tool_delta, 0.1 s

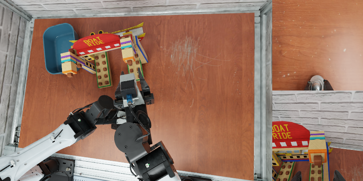R -84 413 87, -17 17 97, 98 7 16, 44. L -124 657 -51, 69 73 -3, -2 -2 -100, 14. Camera 696, -16 98 10, 99 17 0

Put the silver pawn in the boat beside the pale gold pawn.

R500500500500500500501 L513502434503502499486
